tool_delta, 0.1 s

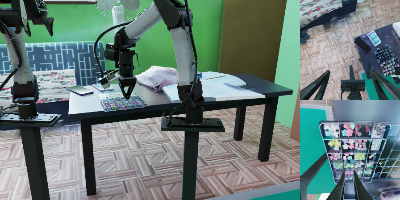R -100 347 1092, -2 100 2, -33 -3 94, 17. L -486 97 1215, 5 89 45, 100 -3 -6, 92. Camera 393, 0 32 95, 100 0 0

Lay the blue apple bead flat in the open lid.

R499499498499501500499 L500500500
